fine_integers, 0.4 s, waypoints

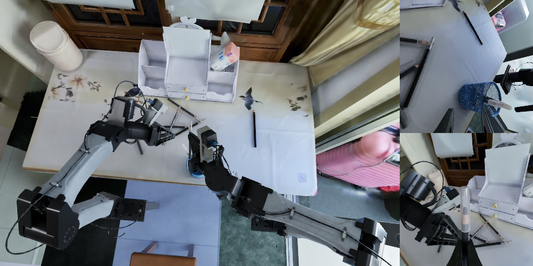R 225 35 280, 80 56 -22, 52 -82 -22, 7. L 268 120 155, 13 -82 -56, -52 -54 67, 33. Camera 51 0 885, 30 2 -95, 8 -100 0
22546,3508,27957,-20805,-4129,-15470,708,26752,12014,15464,21363,-5180,4552,3333

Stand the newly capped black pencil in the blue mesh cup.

22836,2327,24757,-19840,-7356,-16839,0,32735,12471,13464,24853,-5058,4039,3442
